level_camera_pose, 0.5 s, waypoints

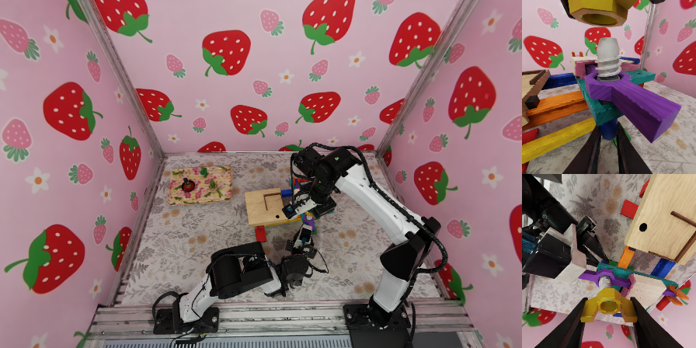R 164 656 384, -6 100 6, -48 -8 87, 57. L 162 776 372, 33 1 95, 95 1 -33, 21. Camera 893, 0 78 63, 100 0 0
R541664346494600506452492587057 L540694343533501595595501467021

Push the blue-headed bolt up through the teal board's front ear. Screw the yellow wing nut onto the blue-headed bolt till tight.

R542667345496600503452496588016 L540694343533501594594500467000
